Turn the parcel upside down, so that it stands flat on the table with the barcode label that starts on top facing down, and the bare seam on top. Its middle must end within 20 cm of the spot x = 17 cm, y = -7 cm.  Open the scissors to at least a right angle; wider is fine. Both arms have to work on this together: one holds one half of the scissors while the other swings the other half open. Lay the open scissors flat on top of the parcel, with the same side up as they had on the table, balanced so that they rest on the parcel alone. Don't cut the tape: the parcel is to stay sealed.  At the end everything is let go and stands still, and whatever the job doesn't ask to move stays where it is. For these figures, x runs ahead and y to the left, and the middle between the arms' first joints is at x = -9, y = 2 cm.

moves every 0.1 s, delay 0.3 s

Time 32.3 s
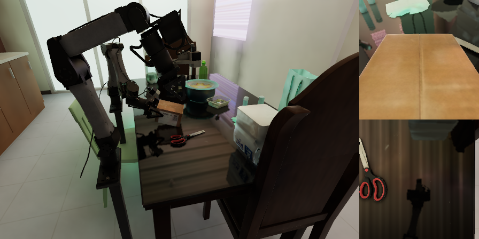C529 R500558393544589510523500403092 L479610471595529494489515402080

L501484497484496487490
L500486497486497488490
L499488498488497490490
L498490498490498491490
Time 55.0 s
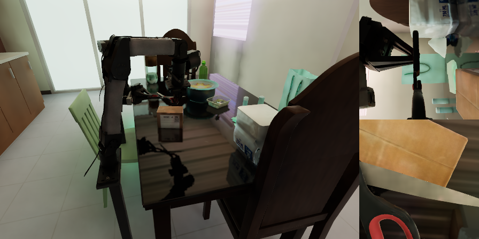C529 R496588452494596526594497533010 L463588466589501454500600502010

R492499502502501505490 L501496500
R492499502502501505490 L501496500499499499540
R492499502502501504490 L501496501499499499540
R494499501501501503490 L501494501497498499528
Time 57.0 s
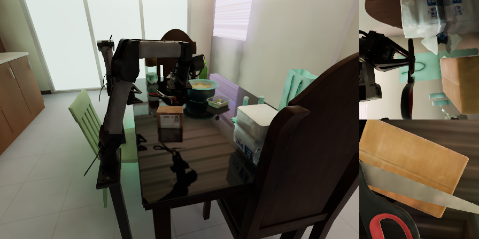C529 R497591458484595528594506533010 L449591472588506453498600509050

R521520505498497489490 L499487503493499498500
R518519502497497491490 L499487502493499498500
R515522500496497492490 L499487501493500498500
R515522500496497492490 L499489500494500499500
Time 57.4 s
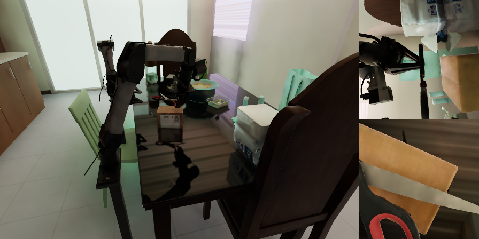C529 R500596462485595529594504534010 L449591472588506454498600509050

R514523499495497492490 L499493500496500499500
R514522499495498492490 L500496500
R514522499496498492490
R514521499496498492490
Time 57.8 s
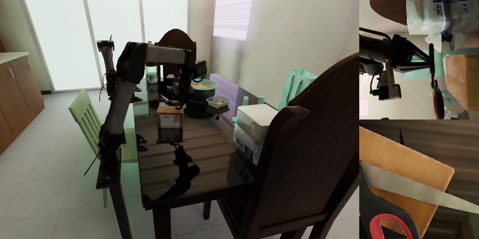C529 R501599462486594530594503534010 L449588473589502454500600504050

R514520498496498492490
R515518499496498492490
R514516499496498492490
R514515498496498492490
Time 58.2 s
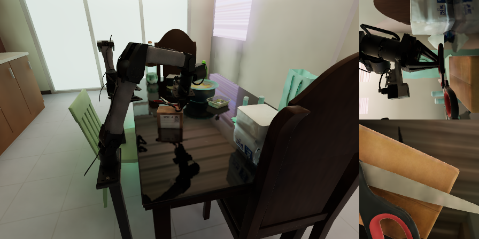C529 R501602462486595529594503535010 L449587473589501454500600502050

R513514498495498493490
R512514497495498493490
R513513497495498493490
R513513497495498493490
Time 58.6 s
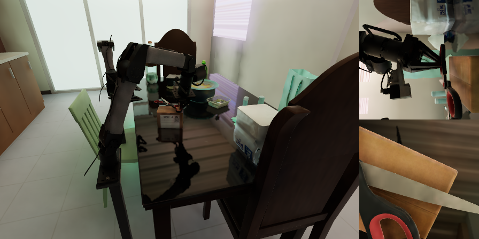C529 R501603462486594530594503535010 L449587473589501454500600502050

R511512497495498494490
R508511497496498495490
R505508498497499497490
R503504499
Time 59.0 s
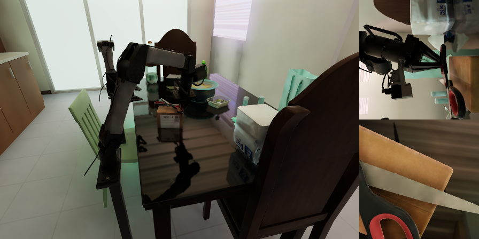C529 R503603462489595529594500535010 L449587473589501454500600502050

R502501499
R501501499
hold
hold
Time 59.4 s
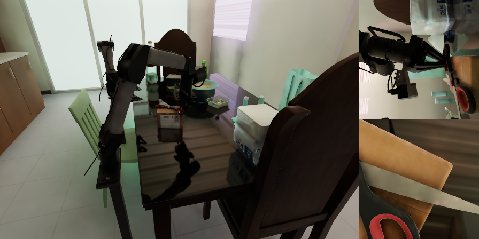C529 R504606462491596526593499537010 L449587473589501454500600502050

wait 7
R500500500
R500500500500500500514
R500500500500500500511
R500499501500500500509
R499499502
R498499502
R498498502
R498492502
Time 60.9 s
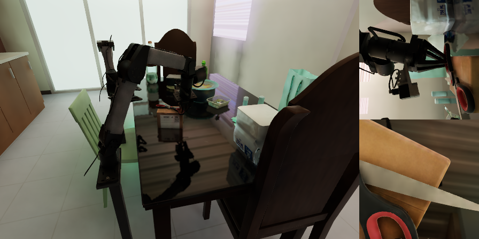C529 R504606461493597525593497536021 L449587473589501454500600502050

R498487502
R498475502
R497465501
R489452493504500499500
R479446484505500497500
R467442473507500496500
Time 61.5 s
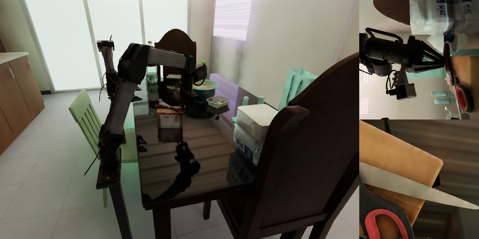C529 R506603462494596526593496536021 L449587473589501454500600503050

R460434466510500493500
R468448473509499494500
R479467484506499497500
R491486492504500501500
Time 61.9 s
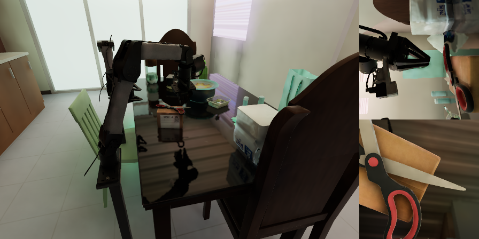C529 R502592459498596529593491536021 L449587473589501454500600503050

R494496494502500503500
R494496494502500503500
R494495495502500502500
R494494496
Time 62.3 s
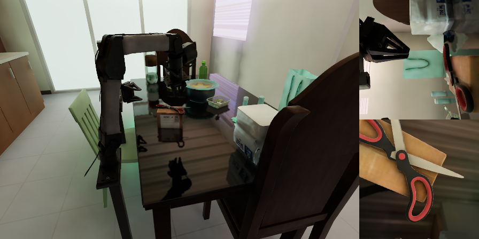C529 R497582455504594534591483537021 L449587473589501454500600503050

R495493497
R496493498
R498493498
R499495499
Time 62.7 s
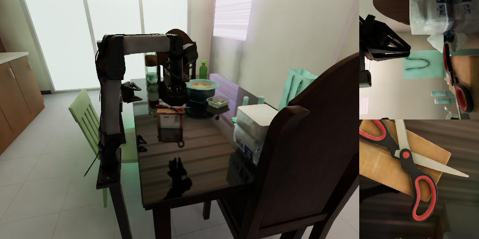C529 R496582455501594534592486537021 L449587473589501454500600503050

R500498500
hold
hold
hold
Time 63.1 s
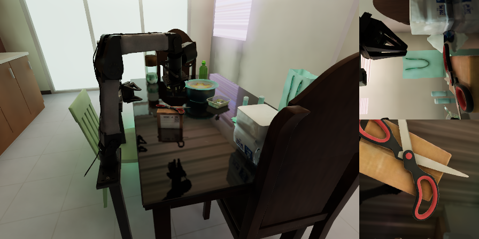C529 R495581454501594535592485537021 L449587473589501454500600503050

hold
hold
hold
hold
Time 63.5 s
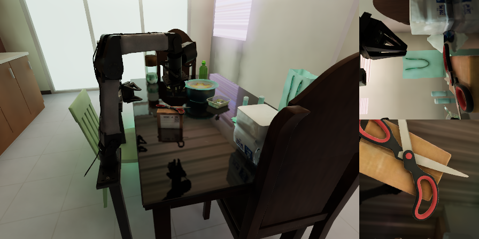C529 R495581454501594535592485537021 L449587473589501454500600503050

hold
hold
hold
hold
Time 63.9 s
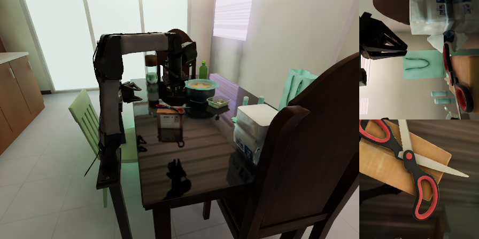C529 R495581454501594535592485537021 L449587473589501454500600503050

hold
hold
hold
hold
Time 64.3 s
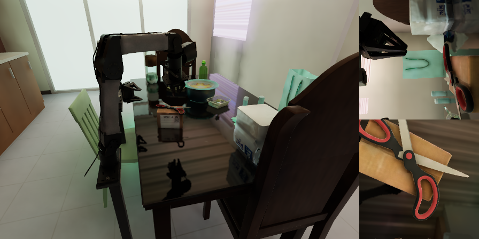C529 R495581454501594535592485537021 L449587473589501454500600503050

done
